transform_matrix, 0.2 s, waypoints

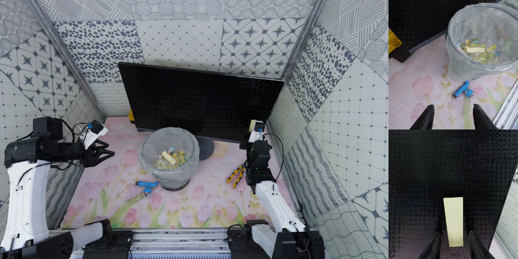R 381 -324 284, 98 -16 -7, -16 -99 -1, 34. L 247 255 344, 48 -55 -69, -75 -67 1, 45. Camera -103 -76 888, 63 1 -77, 0 -100 -2
right matrix: 0.073 -0.157 0.985 0.381 -0.019 -0.988 -0.156 -0.324 0.997 -0.008 -0.075 0.284; gripper: 0.034
left matrix: 0.464 -0.746 0.478 0.247 -0.509 -0.666 -0.545 0.255 0.725 0.010 -0.689 0.344; gripper: 0.045

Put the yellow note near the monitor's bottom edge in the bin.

right matrix: 0.088 -0.158 0.984 0.380 -0.018 -0.987 -0.157 -0.324 0.996 -0.004 -0.090 0.280
left matrix: 0.465 -0.746 0.477 0.248 -0.509 -0.666 -0.546 0.255 0.725 0.011 -0.689 0.344
